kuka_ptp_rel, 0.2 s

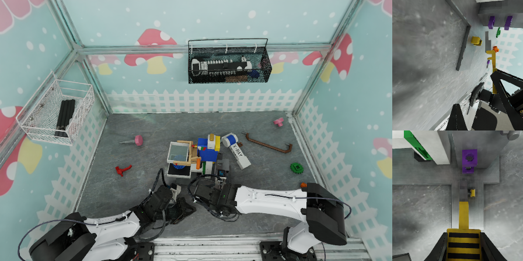R joints 68 92 59 -46 26 73, 181 -43 82, 47 -1 -88, -10 -99 -4, 40. L joints -47 65 10 19 23 -75, 145 55 54, 22 -81 -55, 18 -52 84, 0. Camera -121 48 892, 63 -1 -77, -1 -100 0

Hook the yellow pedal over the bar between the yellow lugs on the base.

R: PTP_REL {A1 0.09, A2 -0.04, A3 0.01, A4 0.08, A5 0.08, A6 -0.21}
R: GRIP(0.0)
